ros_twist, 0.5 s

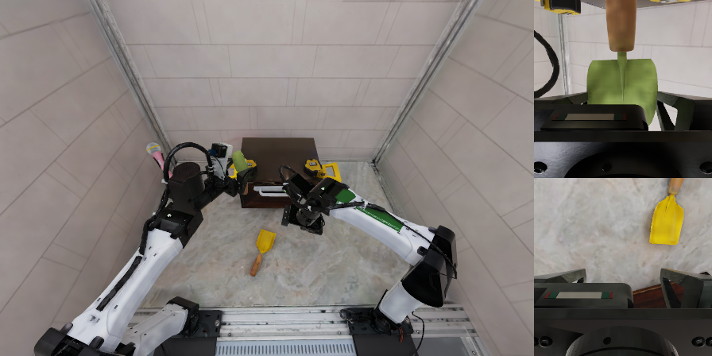R 260 -54 177, 13 13 -98, 22 96 16, 85. L 362 134 378, 80 -59 -12, 59 81 -3, 72. Camera -51 60 811, 64 -1 -77, -1 -100 0

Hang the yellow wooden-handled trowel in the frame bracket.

right_twist: {linear: {x: -0.004, y: 0.093, z: -0.082}, angular: {x: -0.10, y: 0.16, z: -0.12}}
right_gripper: {position: 0.087}
left_twist: {linear: {x: 0.081, y: 0.086, z: 0.020}, angular: {x: 0.03, y: -0.06, z: 0.01}}
left_gripper: {position: 0.032}
